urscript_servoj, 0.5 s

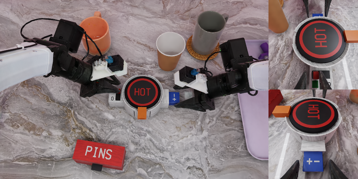R joints 12 112 54 -16 -54 -70, 319 -106 33, 2 82 -57, 100 -2 1, 53. L joints -17 113 68 -28 45 67, 337 74 58, -2 -73 -68, -100 3 -1, 22. Camera -5 1 723, 45 2 -89, 1 -100 -2
servoj([0.2076, 1.9514, 0.9477, -0.2709, -0.9384, -1.2292]) # right
rq_move(111) # right
servoj([-0.3037, 1.9637, 1.1814, -0.4940, 0.7877, 1.1779]) # left
rq_move(194) # left

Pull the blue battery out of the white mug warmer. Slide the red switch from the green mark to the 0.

servoj([0.2268, 1.9717, 0.9260, -0.2038, -0.9215, -1.1816]) # right
rq_move(113) # right
servoj([-0.3039, 1.9653, 1.1587, -0.4822, 0.7829, 1.1703]) # left
rq_move(196) # left
